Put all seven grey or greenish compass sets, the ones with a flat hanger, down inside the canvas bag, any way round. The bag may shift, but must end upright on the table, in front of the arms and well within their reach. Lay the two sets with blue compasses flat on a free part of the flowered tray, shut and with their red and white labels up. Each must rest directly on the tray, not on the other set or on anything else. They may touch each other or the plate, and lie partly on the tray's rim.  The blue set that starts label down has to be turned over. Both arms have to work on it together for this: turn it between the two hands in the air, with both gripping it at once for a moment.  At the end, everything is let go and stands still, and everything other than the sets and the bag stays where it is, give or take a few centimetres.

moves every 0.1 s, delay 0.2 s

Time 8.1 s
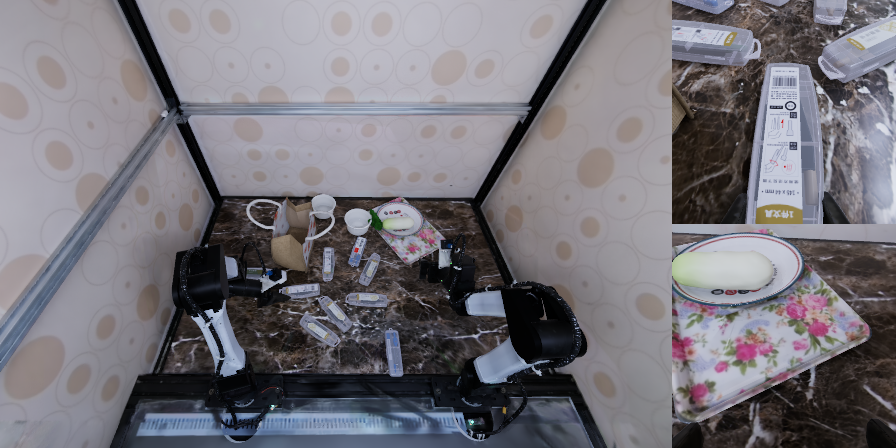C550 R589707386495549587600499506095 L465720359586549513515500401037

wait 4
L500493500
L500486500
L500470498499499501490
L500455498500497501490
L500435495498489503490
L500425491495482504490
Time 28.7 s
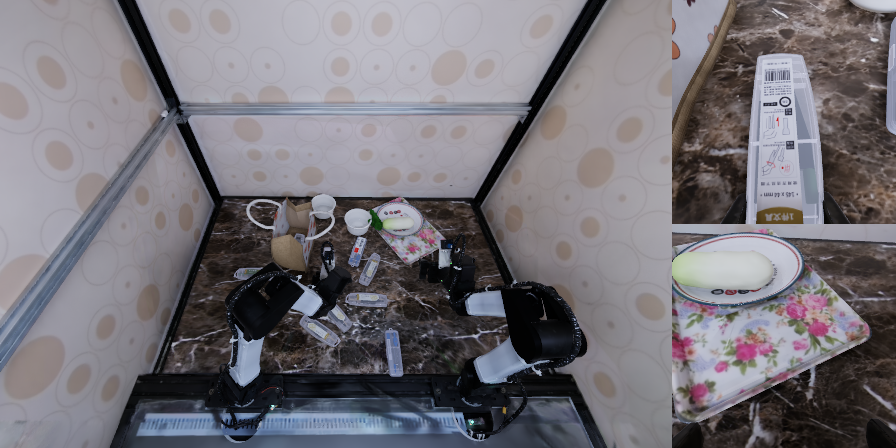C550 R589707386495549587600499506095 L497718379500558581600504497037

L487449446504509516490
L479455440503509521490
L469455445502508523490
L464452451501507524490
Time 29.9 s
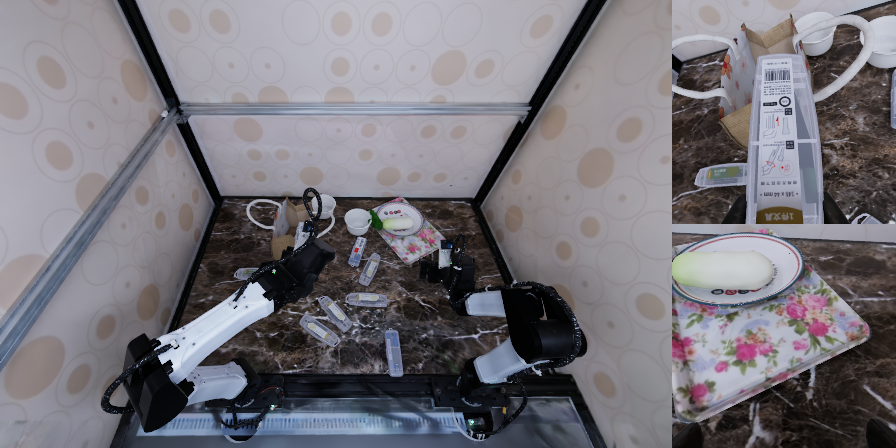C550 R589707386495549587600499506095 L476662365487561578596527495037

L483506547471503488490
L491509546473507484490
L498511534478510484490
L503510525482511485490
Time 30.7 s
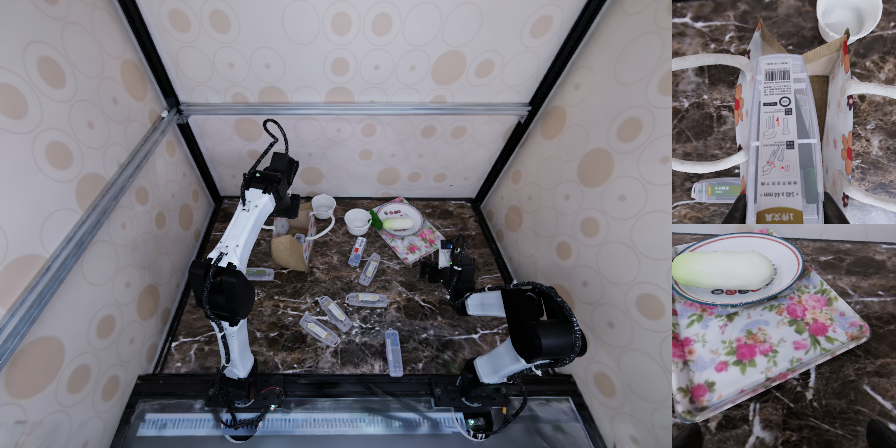C550 R589707386495549587600499506095 L464663399500589545600504493037

L503499495497503498490
L502499496498502498490
L501498497
L501499497
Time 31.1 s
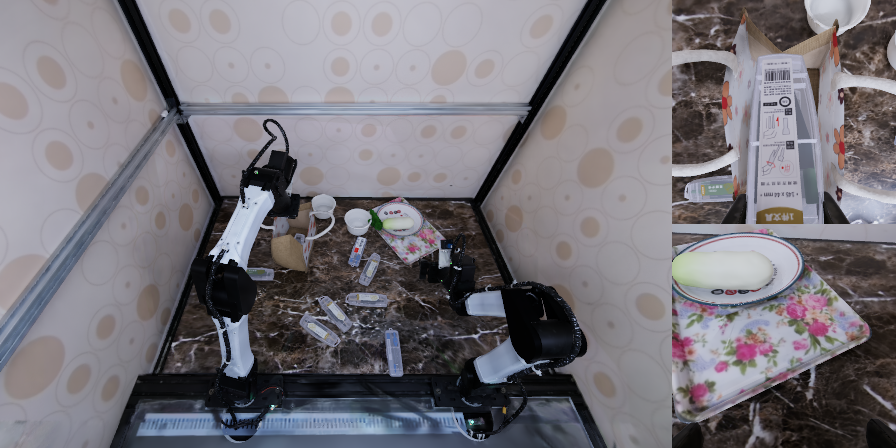C550 R589707386495549587600499506095 L465663399502590543599502490037

L501499497
L500499497
L500499497
L500499497
L500499497
L500499497
L500499497
L500499498
L500498498
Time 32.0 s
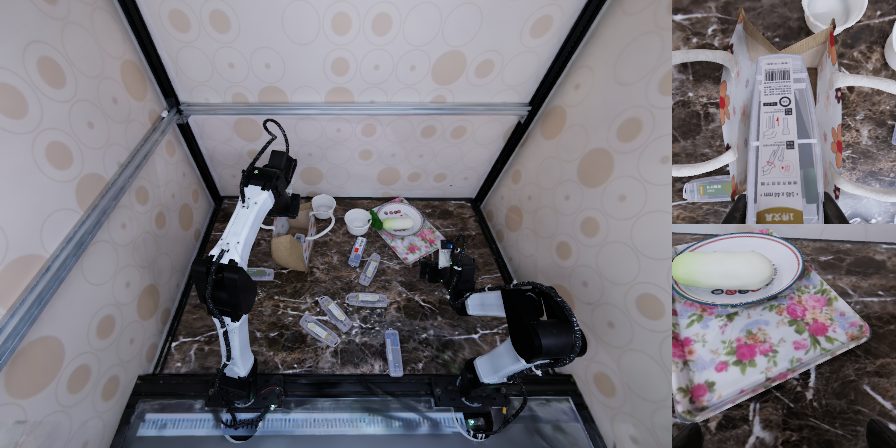C550 R589707386495549587600499506095 L465663399503591542599501489037

L500498499
L500498499
L500498500
L500498500
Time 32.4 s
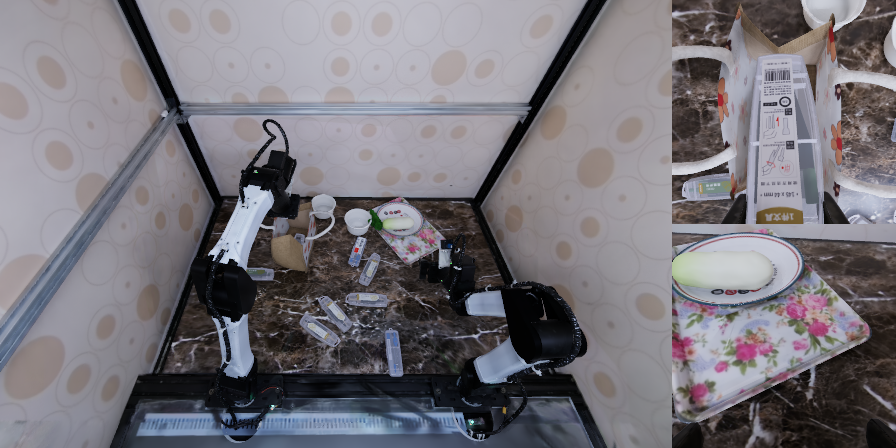C550 R589707386495549587600499506095 L465663398504591541599501489037

L500498500
L500498500
L500498500
L500498500
L500498500
L500498500
L500503501499499500490
L499509501497498501490
L499519504494496501490
L499530506492495501490
L500538508490494501490
L499540508490494501490
L499539508491493501490
L498537508492493500490
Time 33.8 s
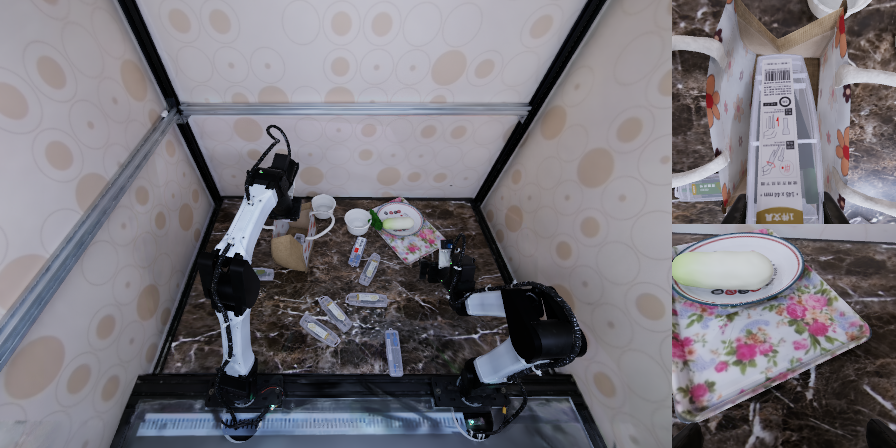C550 R589707386495549587600499506095 L465671400503594535600500491037

L498535509492493500490
L498535510492493500490
L500534509493493500490
L500531506493494500490
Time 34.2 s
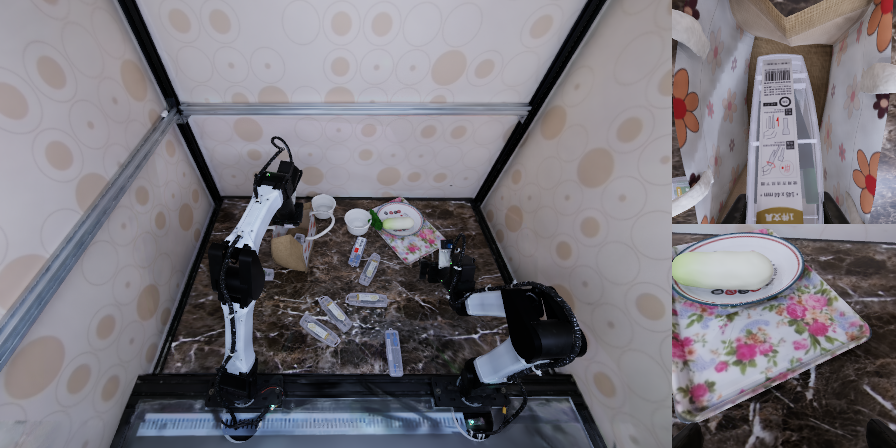C550 R589707386495549587600499506095 L465681402501596527600500496037

L500520503495495500490
L500517504496496500490
L500516503496496500490
L499514501496497500490
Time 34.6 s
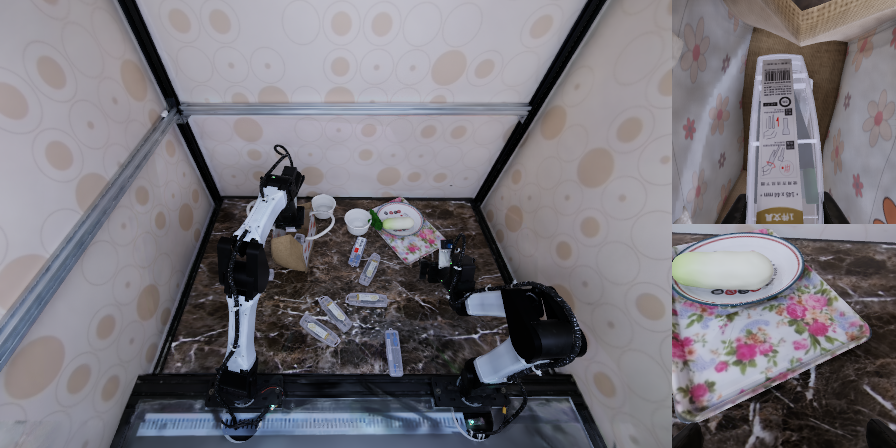C550 R589707386495549587600499506095 L465690404500598521600501499037

L499516500496497500490
L499516499495497500490
L499516500495496500490
L500516500496497500490
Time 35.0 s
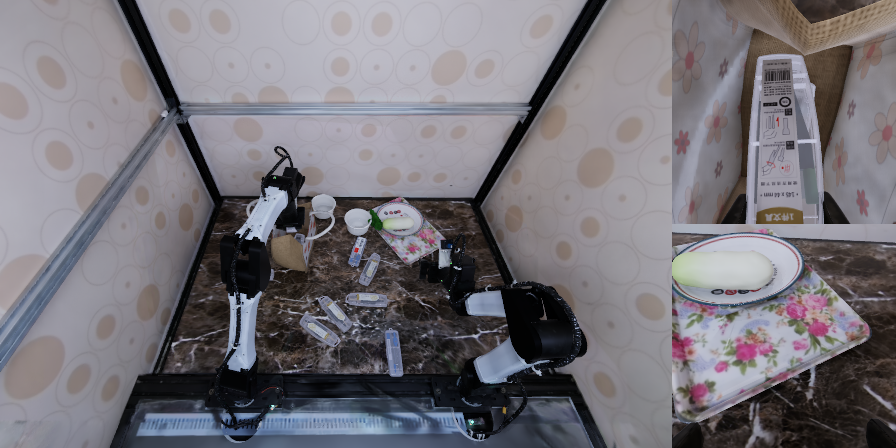C550 R589707386495549587600499506095 L465692406499598520600500501037

L500516499495497501490
L499515498495497501490
L499515498495497501490
L499514497495497501490
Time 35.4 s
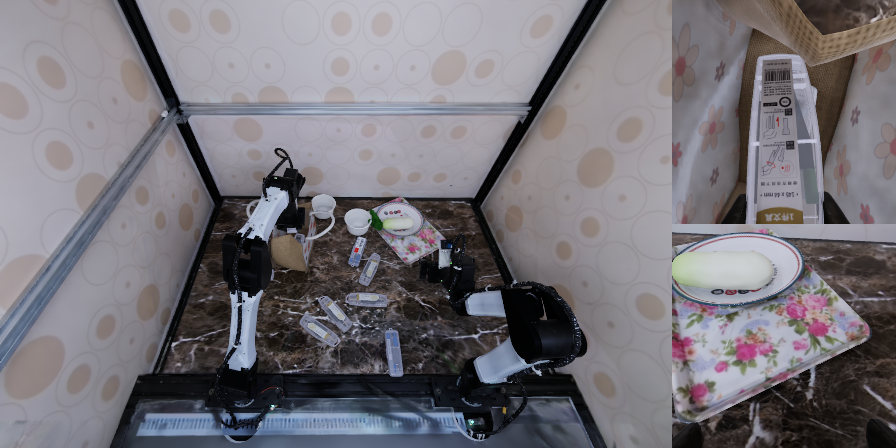C550 R589707386495549587600499506095 L465694407499598518600500502037

L499510496496498500490
L499507496497498500490
L499507496497498500490
L499507496497498501490
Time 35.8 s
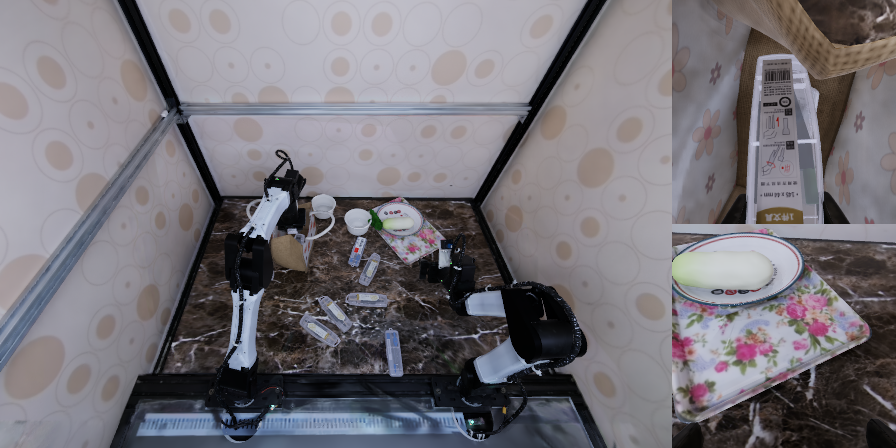C550 R589707386495549587600499506095 L465696407499599517600500503037

L499507496497498501490
L500507496497498501490
L500507496497498500490
L500507496497498500490
L500507496497498500490
L500507496497498501490
L500507496497498501490
L499507496497499501490
L500507496497499501490
L500507496
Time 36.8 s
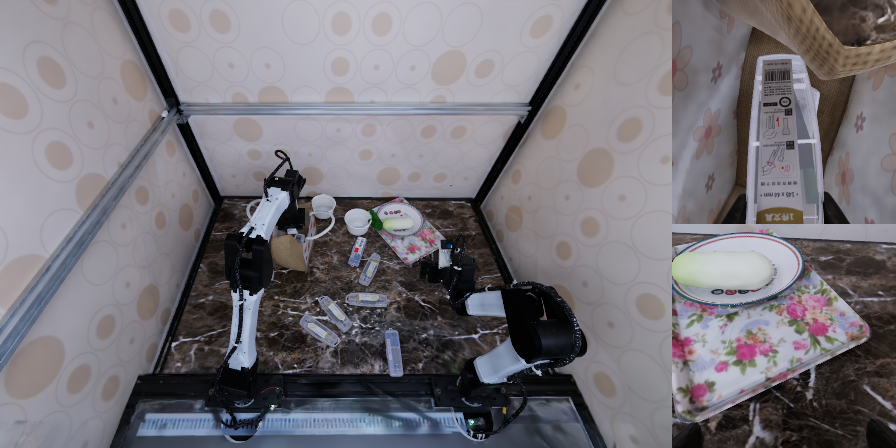C550 R589707386495549587600499506095 L465696407499599517600500504037

L500507496
L500507496
L500507496
L500507496
L500506496
L500505497
L500505497
L500505497
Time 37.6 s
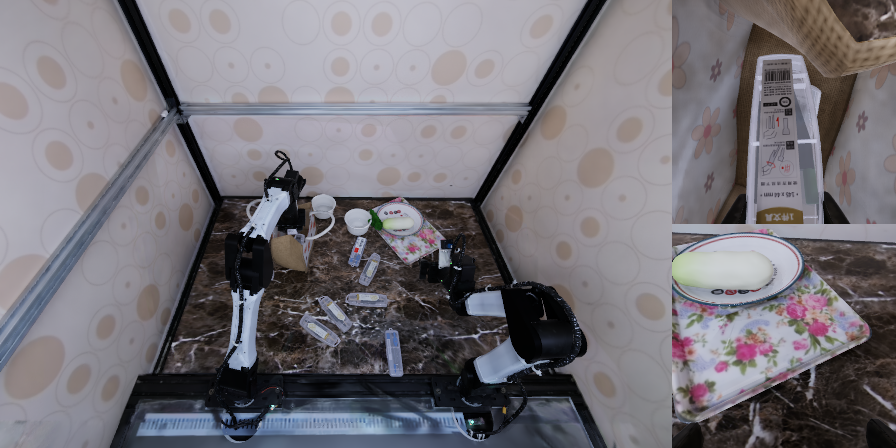C550 R589707386495549587600499506095 L465697407499599516600500504037

L500504497
L501504497
L500504497498500500514
L500504497498500500513
L501504497498500500510
L500504498
L500504498
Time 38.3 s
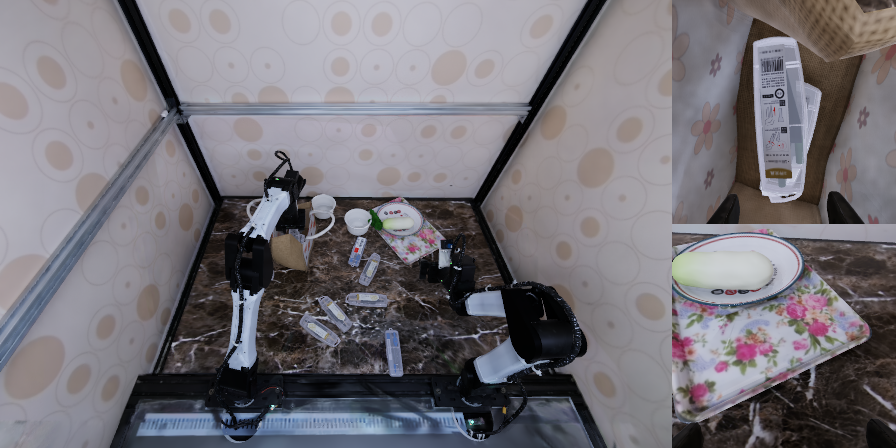C550 R589707386495549587600499506095 L465697407499599516600500504049

L500504498
L500505497
L500505497
L500498495500501501500
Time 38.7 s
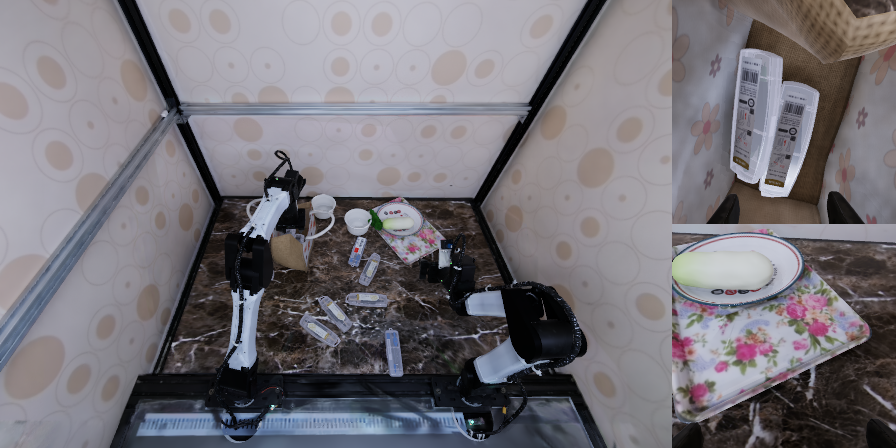C550 R589707386495549587600499506095 L465697407499599516600500504049

L500491493501501501500
L500476489505503501500
L500457487509505500500
L501440486513507500500
L501430488516508500500
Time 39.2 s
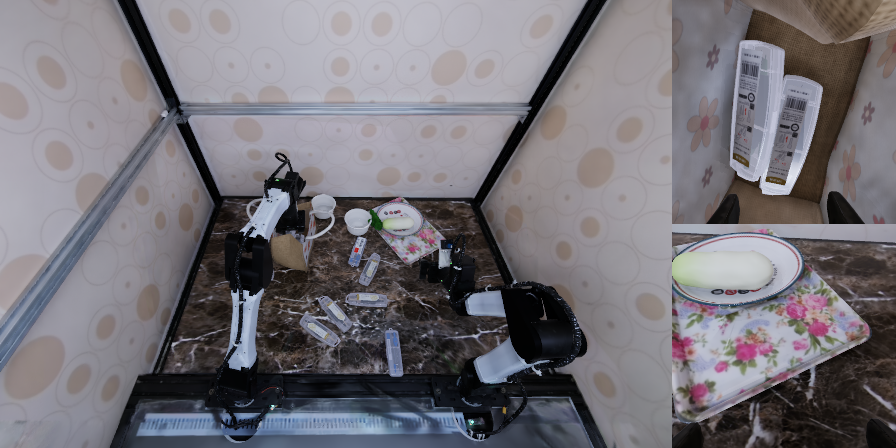C550 R589707386495549587600499506095 L464696404499599515600501504049

L512439478519507500500
L521452468520506501500
L539462458523506499500
L553462462529506496500
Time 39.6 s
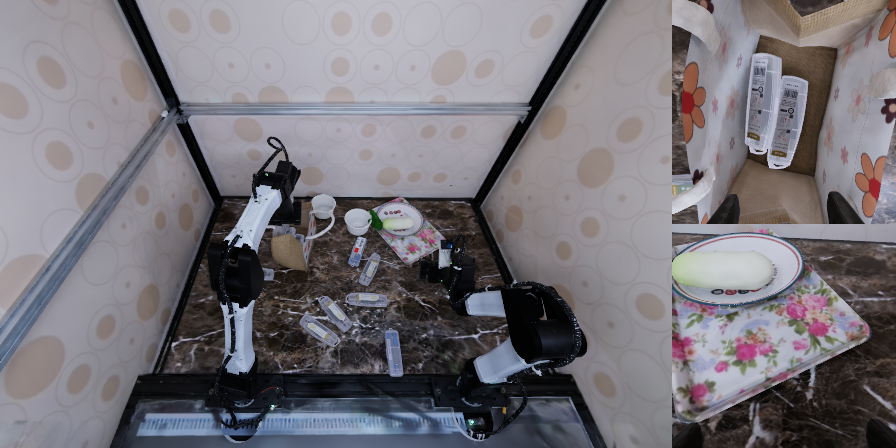C550 R589707386495549587600499506095 L465680400501596529600499499049

L562471468531506492500
L565480474531506489500
L566496483528507487500
L567506488525508486500
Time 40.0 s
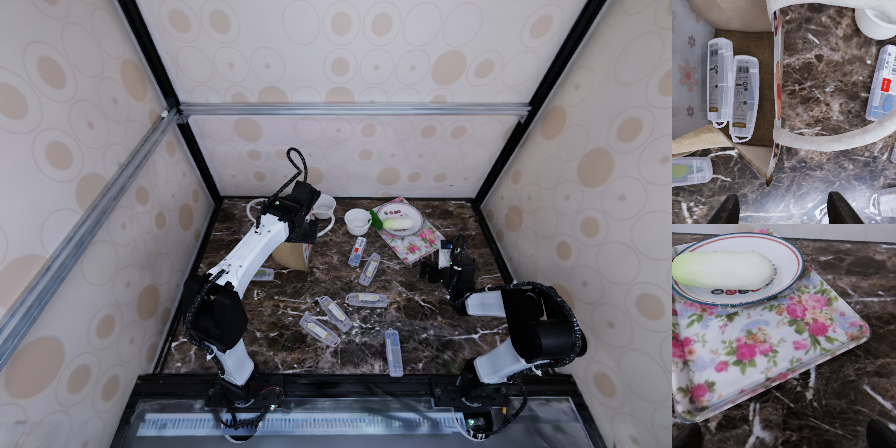C550 R589707386495549587600499506095 L482673382508588547599498487049

L567515495522508486500
L568518499520509486500
L566522504517509487500
L565529507514509488500
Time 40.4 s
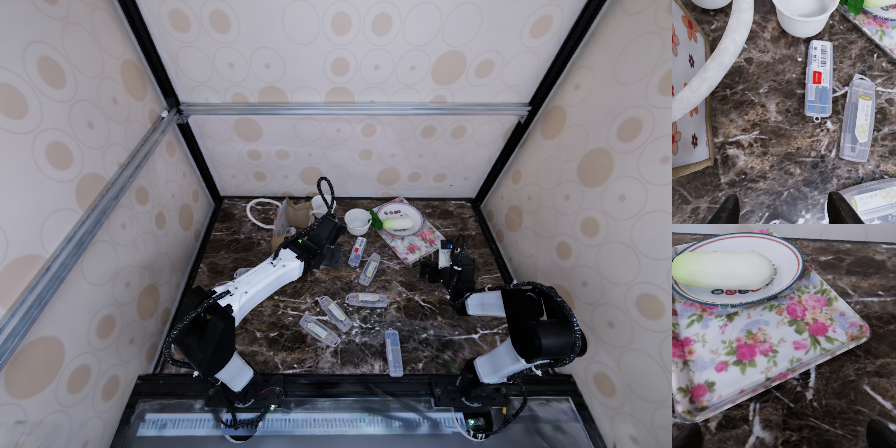C550 R589707386495549587600499506095 L502682373522579558596492473049

L559537508511508491500
L553539506510507492500
L540534506509505492500
L528529506509503493500
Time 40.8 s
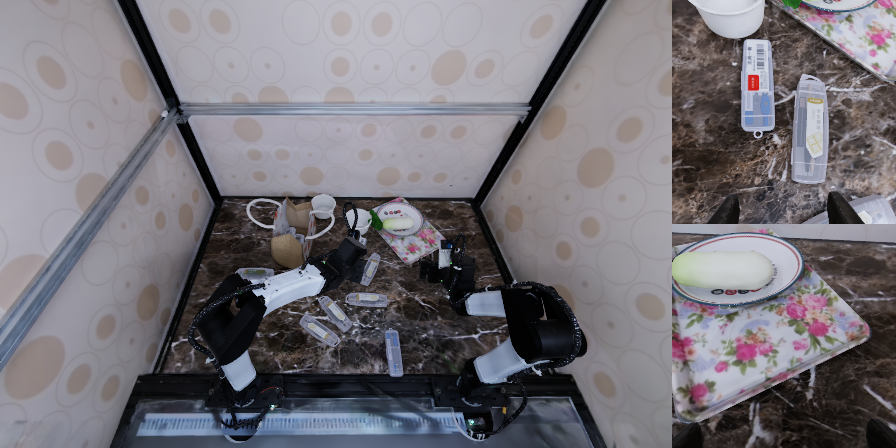C550 R589707386495549587600499506095 L520696372534573560592489462049

L517518506508501494500
L511510505507501494500
L508501504506500495500
L506497502505500496500
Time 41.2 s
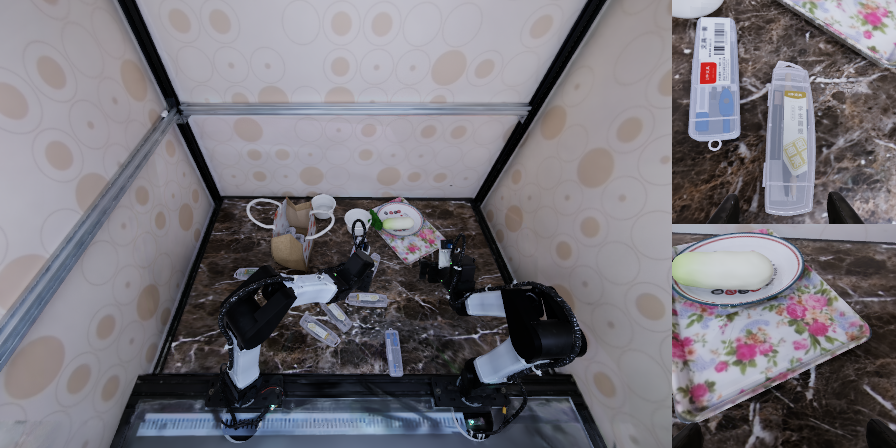C550 R589707386495549587600499506095 L528708373538570560590487458049

L505497501504500497500
L503499499503500498500
L502500498
L502501498
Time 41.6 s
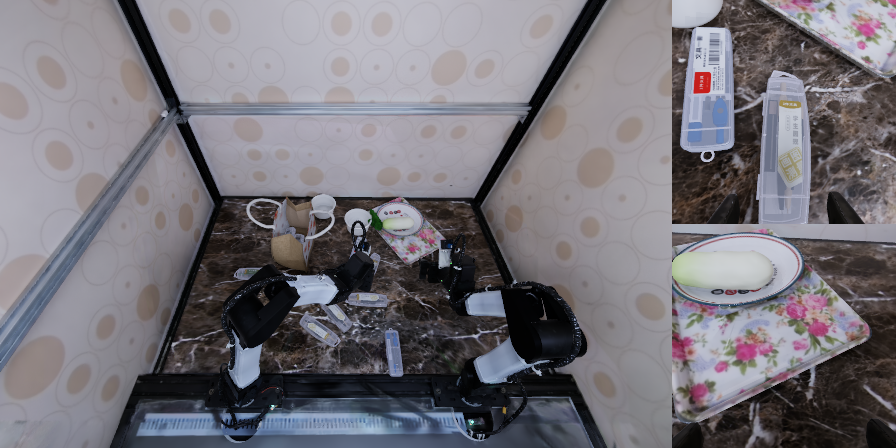C550 R589707386495549587600499506095 L529708374540567562589485458049

L501501498
L501501498
L501501498
L501501498
L501501498
L502501498
L501500499
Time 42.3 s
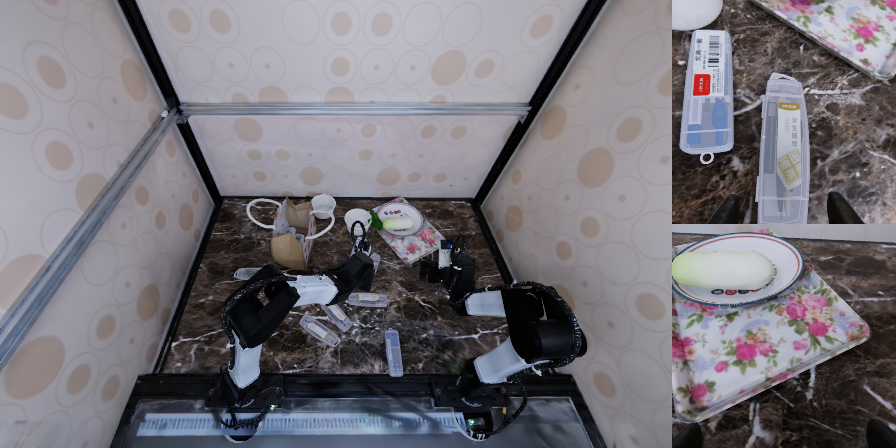C550 R589707386495549587600499506095 L529708374541566563589485458049

hold
hold
hold
hold
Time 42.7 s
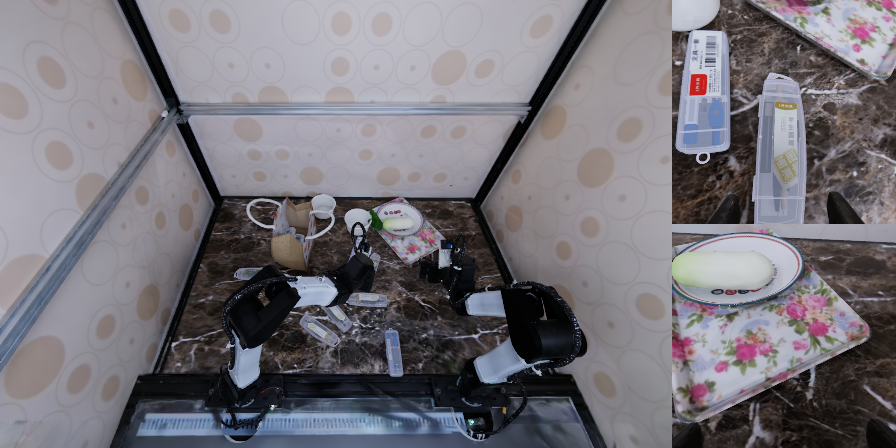C550 R589707386495549587600499506095 L530708374542566563589485457049

L500507500501500501512
L502514500501501500512
L503520501500501501507
L503520501
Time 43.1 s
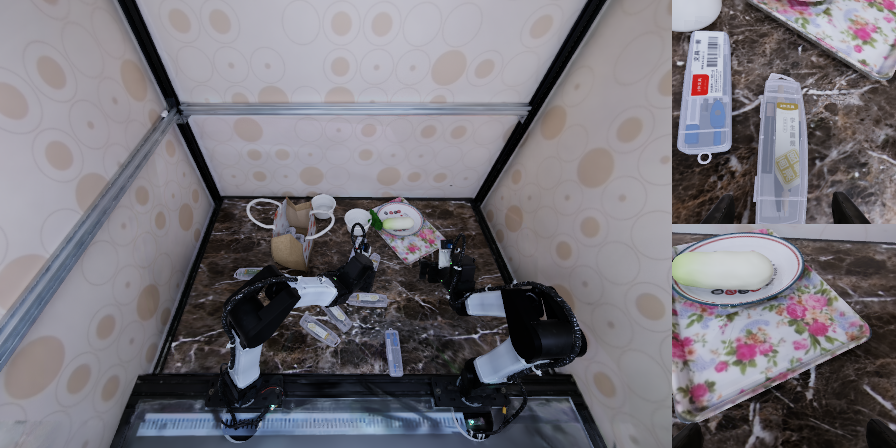C550 R589707386495549587600499506095 L529709374541565564589485457060

L504514502
L504508502
L504506501
L503507501501502499500
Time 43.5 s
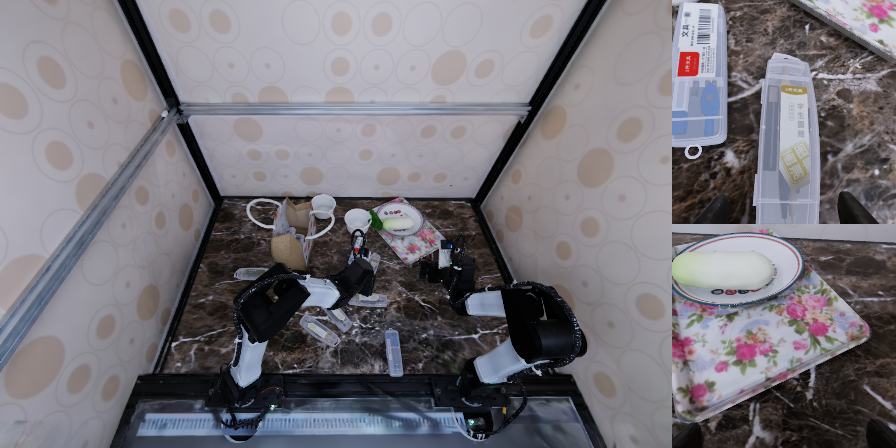C550 R589707386495549587600499506095 L530716374540566563589486458061

L503508500
L503509500
L503508500
L503504500
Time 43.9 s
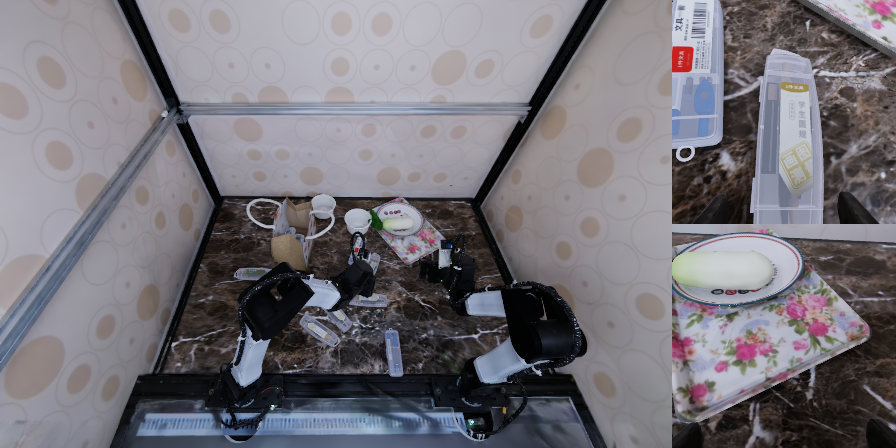C550 R589707386495549587600499506095 L530718374541566563589486457061

L502502500
L502500500
hold
hold
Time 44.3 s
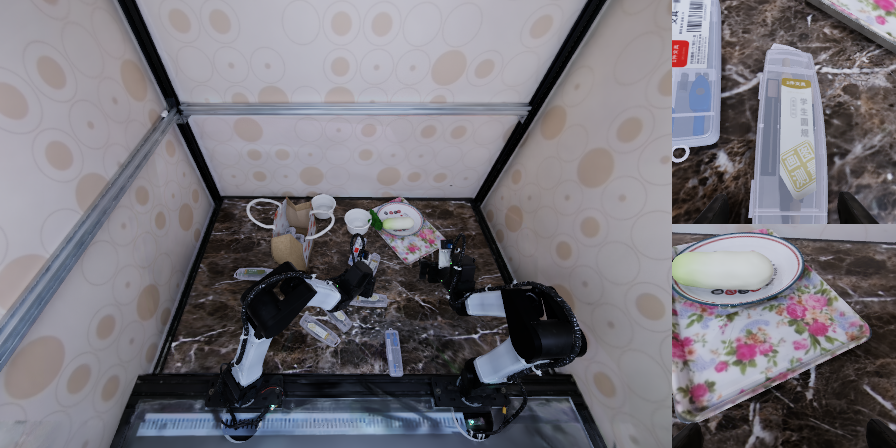C550 R589707386495549587600499506095 L530719375541565564589485457061

L501501499
L501501499
L501501499
L501501499
L501501499
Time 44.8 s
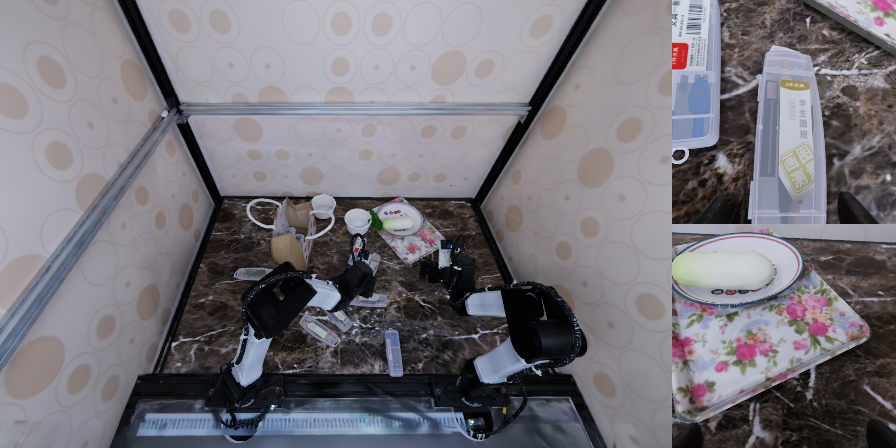C550 R589707386495549587600499506095 L530719375541565564589486457061

hold
hold
hold
hold
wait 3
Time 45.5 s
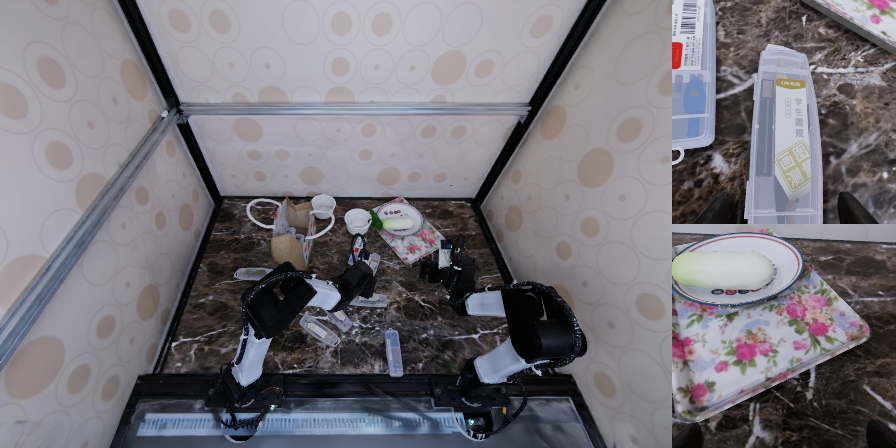C550 R589707386495549587600499506095 L531719374542565563588485456061

L500501500500500500464
L500500500500500500464
L500500500500500500480
L500500500500500500487
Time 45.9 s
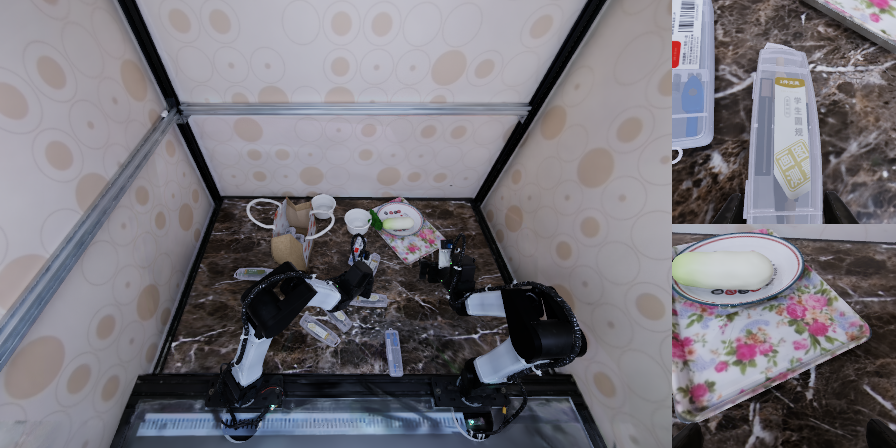C550 R589707386495549587600499506095 L531719374542565563588485456042

L500500500500500500487
L500500500500500500487
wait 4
L500493500
L500485500
L497469501
L495454501
L488433504502500498490
L484415509504500495490
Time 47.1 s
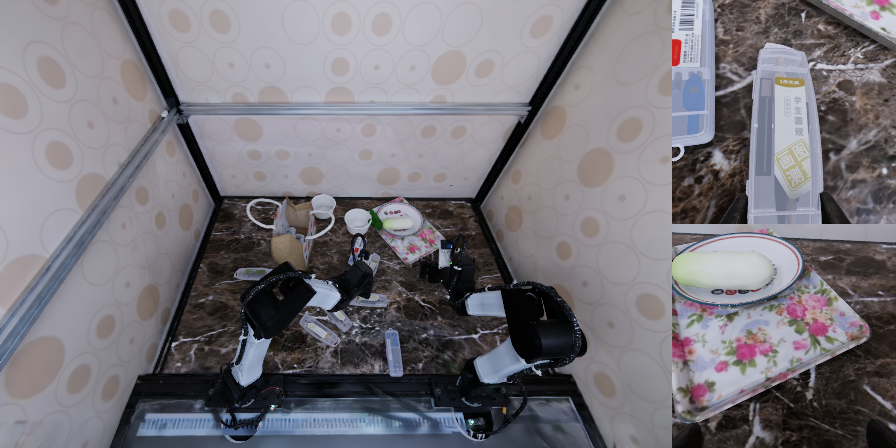C550 R589707386495549587600499506095 L530718373541568561588487455038

L476407513505498495490
L470407514504498496490
L466412511502497498490
L462418508500496500490
